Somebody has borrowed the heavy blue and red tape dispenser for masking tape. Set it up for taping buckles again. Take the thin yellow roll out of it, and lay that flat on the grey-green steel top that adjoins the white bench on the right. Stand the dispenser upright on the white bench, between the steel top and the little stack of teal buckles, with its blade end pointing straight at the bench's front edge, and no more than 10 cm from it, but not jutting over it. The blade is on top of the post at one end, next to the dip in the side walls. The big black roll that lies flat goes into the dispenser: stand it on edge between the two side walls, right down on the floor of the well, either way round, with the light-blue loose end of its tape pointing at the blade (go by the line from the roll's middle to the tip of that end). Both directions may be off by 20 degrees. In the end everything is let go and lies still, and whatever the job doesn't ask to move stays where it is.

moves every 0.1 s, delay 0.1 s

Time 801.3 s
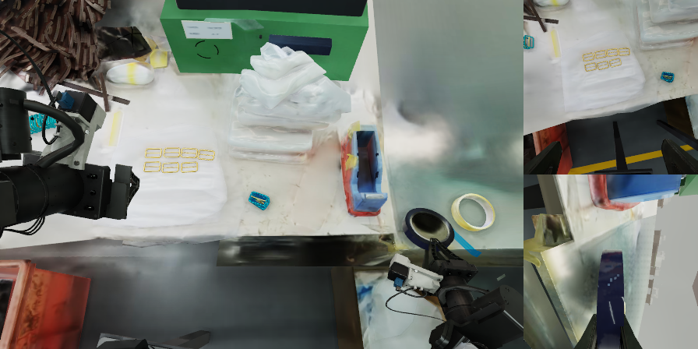C567 R591671282503542591509409541019 L441611298507587549599502483091

R506473510507500495490
R504476508507499495490
R504475508508499495490
R504475508508498495490
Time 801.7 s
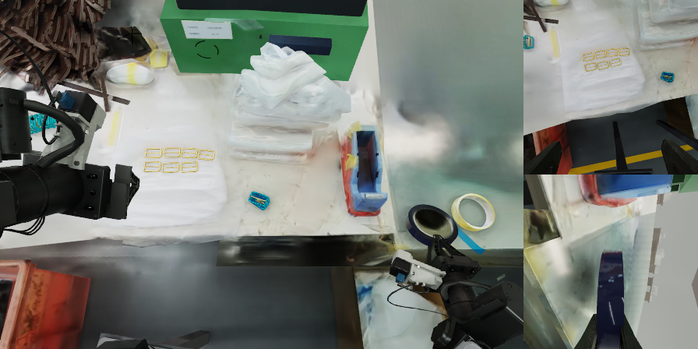C567 R591670282504542591509409541019 L441611298507587549599502483091

R503475508508498495490
R503478507507498495490
R501485505505498497490
R499493502502498499490
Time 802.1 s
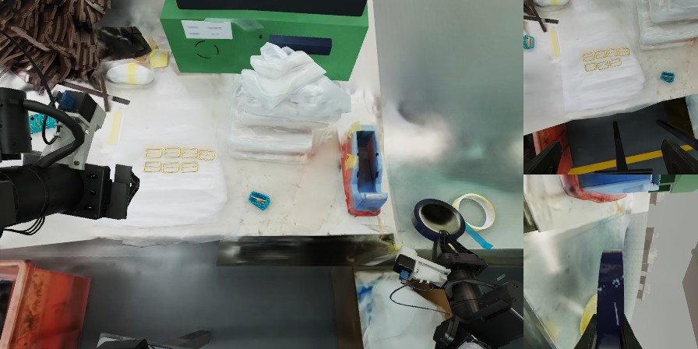C567 R593665284506537593505407536019 L441611298507587549599502483091

R498497501
R499498500
hold
hold
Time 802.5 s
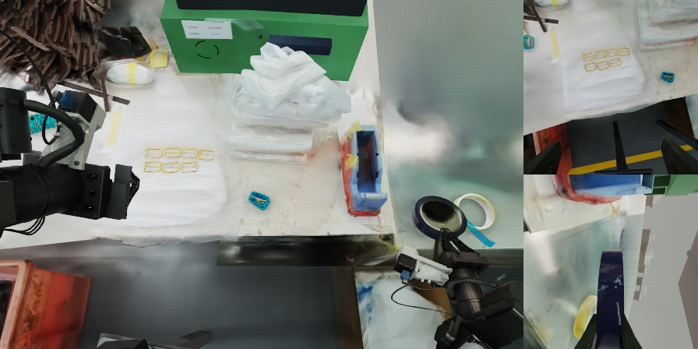C567 R592664284505535593504407535019 L441611298507587549599502483091

hold
hold
R500499500499502501490
R499497501498503503490
